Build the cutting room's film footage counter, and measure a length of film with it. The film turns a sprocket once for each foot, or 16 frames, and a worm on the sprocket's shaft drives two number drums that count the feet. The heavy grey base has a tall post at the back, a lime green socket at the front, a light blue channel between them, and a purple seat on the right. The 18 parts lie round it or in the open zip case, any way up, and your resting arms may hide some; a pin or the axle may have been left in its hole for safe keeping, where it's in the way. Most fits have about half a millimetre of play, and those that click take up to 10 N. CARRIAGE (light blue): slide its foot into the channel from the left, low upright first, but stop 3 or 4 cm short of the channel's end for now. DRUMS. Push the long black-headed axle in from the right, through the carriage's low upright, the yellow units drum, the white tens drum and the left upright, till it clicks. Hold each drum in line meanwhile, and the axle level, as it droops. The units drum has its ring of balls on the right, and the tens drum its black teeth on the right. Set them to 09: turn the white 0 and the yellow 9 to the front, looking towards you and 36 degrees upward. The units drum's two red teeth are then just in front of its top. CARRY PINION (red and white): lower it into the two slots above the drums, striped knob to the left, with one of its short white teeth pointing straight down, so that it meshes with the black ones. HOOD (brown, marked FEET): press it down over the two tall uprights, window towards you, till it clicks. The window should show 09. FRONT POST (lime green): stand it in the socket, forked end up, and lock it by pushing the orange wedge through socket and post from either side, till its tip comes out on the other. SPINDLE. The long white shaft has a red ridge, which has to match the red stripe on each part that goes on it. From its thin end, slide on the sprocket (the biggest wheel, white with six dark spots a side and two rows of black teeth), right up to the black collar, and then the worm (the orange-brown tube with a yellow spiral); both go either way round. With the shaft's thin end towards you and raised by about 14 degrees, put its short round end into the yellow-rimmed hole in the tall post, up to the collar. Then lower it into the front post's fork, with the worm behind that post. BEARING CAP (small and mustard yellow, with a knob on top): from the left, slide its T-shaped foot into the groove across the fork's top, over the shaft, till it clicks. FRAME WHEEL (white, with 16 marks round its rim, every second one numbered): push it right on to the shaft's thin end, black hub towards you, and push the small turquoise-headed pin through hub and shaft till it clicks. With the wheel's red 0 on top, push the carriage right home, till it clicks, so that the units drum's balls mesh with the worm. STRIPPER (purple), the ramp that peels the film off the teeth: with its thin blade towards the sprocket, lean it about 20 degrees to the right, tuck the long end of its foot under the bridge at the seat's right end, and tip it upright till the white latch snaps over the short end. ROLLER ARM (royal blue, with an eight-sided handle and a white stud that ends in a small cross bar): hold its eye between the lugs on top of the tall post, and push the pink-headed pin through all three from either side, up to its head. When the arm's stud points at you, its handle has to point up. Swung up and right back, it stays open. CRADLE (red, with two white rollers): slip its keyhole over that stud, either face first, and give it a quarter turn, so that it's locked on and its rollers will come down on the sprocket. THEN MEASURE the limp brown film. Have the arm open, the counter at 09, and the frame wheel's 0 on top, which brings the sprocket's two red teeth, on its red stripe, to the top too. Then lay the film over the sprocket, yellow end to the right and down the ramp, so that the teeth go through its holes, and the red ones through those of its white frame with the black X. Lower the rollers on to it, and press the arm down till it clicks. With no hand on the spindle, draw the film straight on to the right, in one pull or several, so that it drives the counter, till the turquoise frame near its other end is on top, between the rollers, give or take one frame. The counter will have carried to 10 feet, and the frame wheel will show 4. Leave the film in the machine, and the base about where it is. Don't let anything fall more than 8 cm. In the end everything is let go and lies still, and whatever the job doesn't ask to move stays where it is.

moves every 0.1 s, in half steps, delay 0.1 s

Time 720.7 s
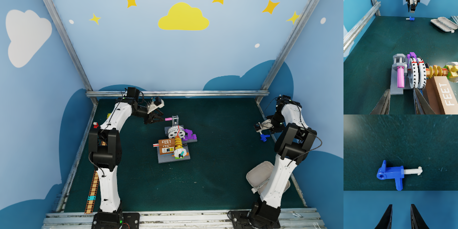C552 R655715393517598507489495599027 L497684393585551514515501401034

R510530502497508500500
R512532504497510500500
R514528508500508500500
R515516513504508498500
R515508518507506497500
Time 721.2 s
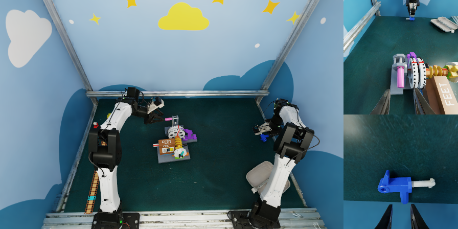C552 R656723391516599501491500600027 L497684393585551514515501401034

R513508519507506497500
R512502518508504499500
R513502516507504497500
R511502515507504497500
R511506512507504497500
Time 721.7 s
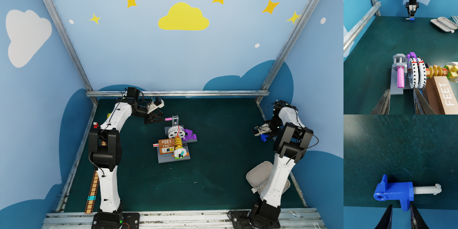C552 R656725391515599500492501600027 L497684393585551514515501401034

R509508511506504499500
R508506510506504499500
R507506507
R505504506
R505502506
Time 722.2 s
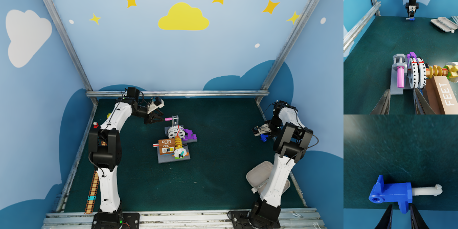C552 R657726392516599501492500600027 L497684393585551514515501401034

R504502505
R504500505
R501500506
hold
R499500502500500500472
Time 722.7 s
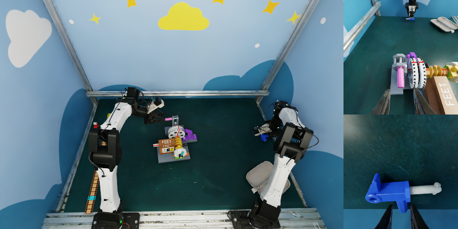C552 R658726392516599502494499600027 L497684393585551514515501401034

R499500502500500500472
R499500502500500500488
R499500502500500500488
R499498502500500500488
R499498502
R499498502
R499498502
R500500500
R496480495
R495460489496500499490
R492442497500500503490
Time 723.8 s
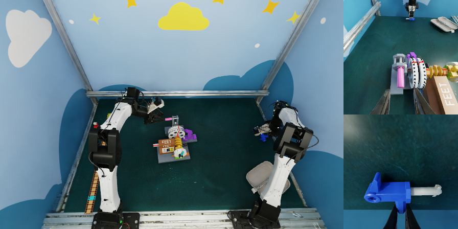C552 R657726392516599501494500600012 L497684393585551514515501401034

R491428509505498503490
R463434511509496511490
R435442506511492520490
R409448497512490525490
R394436498513488526490
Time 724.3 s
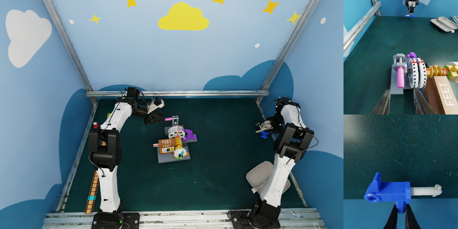C552 R653721393510599503493498600012 L497684393585551514515501401034

R390422503517488524490
R391418509520488524490
R393426506519488525490
R393432503518490527490
R418444501514492522490
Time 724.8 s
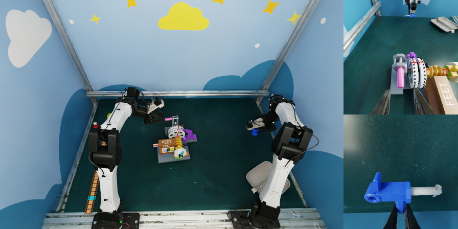C552 R635713394496600509487491599012 L497684393585551514515501401034

R418444501514492522490
R413440502515492520490
R398436502515490523490
R416438505516492519490
R415436506517492522490
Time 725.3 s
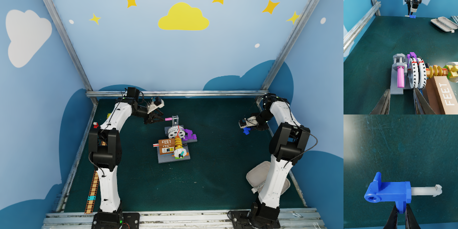C552 R620710395485598512483486598012 L497684393585551514515501401034

R413438505515492523490
R402438504517490524490
R417442503517492522490
R412438504518490523490
R411436508520492524490
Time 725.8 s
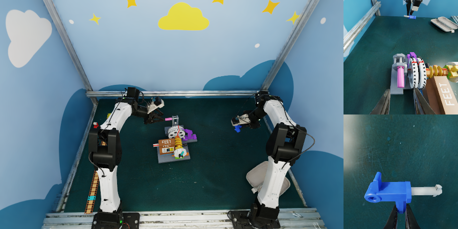C552 R607706395474596514480481596012 L497684393585551514515501401034

R401432509520490527490
R417438507518492523490
R414436508518492523490
R411436508519492525490
R399432507519490528490
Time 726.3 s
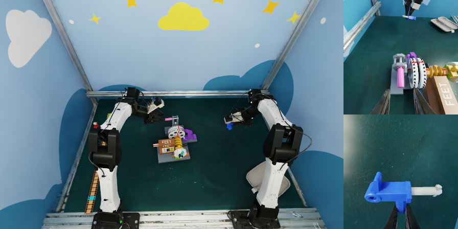C552 R594703397465592517479475594012 L497684393585551514515501401034

R415436506520490524490
R413432505519490525490
R412430507520490527490
R401428509521490529490
R415430506520490527490
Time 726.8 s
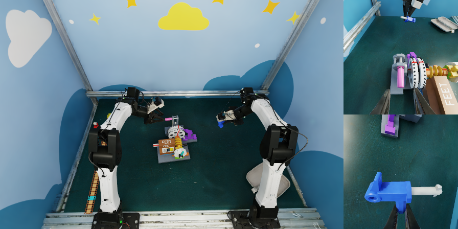C552 R579700398454587518477469592012 L497684393585551514515501401034

R412426507520490527490
R409424507521490529490
R401422509521488532490
R415424506522488528490
R412422507523488531490
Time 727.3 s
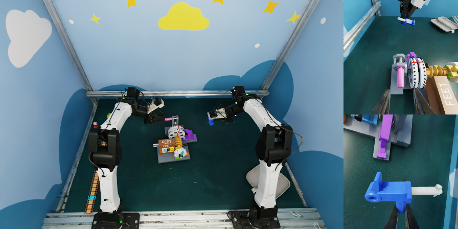C552 R564696400444580519475462589012 L497684393585551514515501401034

R410420510523488531490
R399418512525486534490
R414422508521488529490
R411422508521486532490
R409422512521486532490
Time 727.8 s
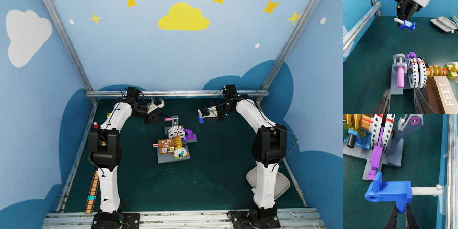C552 R550692401434573520476455586012 L497684393585551514515501401034

R399420515523484536490
R414430511520486531490
R413442509517484532490
R411450511517484532490
R419452511515486530490
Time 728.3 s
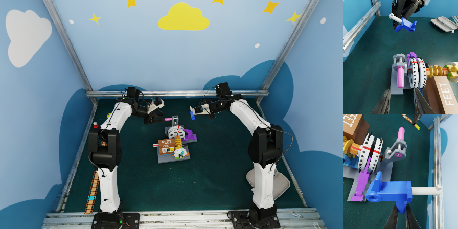C552 R537686403424562520477446581012 L497684393585551514515501401034

R414448508517484532490
R415442506519482533490
R420438510520482534490
R423440509520482534490
R429442507519484533490
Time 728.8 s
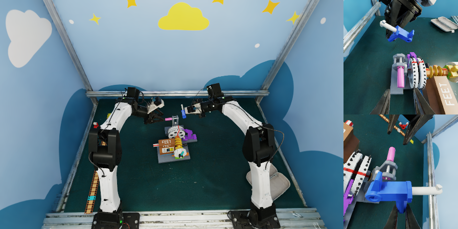C552 R524685404416552517479440577012 L497684393585551514515501401034

R434442507520484531490
R438440505520484531490
R441440505520482531490
R446442504520482531490
R449442503520482531490
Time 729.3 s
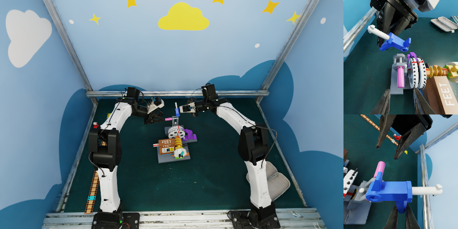C552 R515684406410541515482434573012 L497684393585551514515501401034

R454446499519482528490
R457446499519482528490
R467448499519484528490
R473450500519484528490
R481454499520484527490
